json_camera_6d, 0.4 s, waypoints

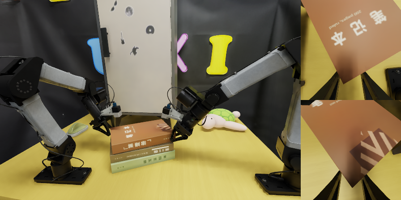R 103 160 612, -53 72 44, 39 -26 88, 46. L -190 149 673, 54 83 13, -21 29 -93, 47. Camera 414, -5 -96 -26
{"right": {"position": [0.103, 0.160, 0.612], "rotation": [-0.757, -0.638, 0.143, 0.388, -0.261, 0.884], "gripper": 0.046}, "left": {"position": [-0.190, 0.149, 0.673], "rotation": [0.812, -0.481, -0.332, -0.212, 0.286, -0.934], "gripper": 0.047}}

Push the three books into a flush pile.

{"right": {"position": [0.089, 0.162, 0.594], "rotation": [-0.750, -0.647, 0.139, 0.380, -0.249, 0.891], "gripper": 0.044}, "left": {"position": [-0.186, 0.151, 0.668], "rotation": [0.800, -0.496, -0.339, -0.227, 0.272, -0.935], "gripper": 0.045}}
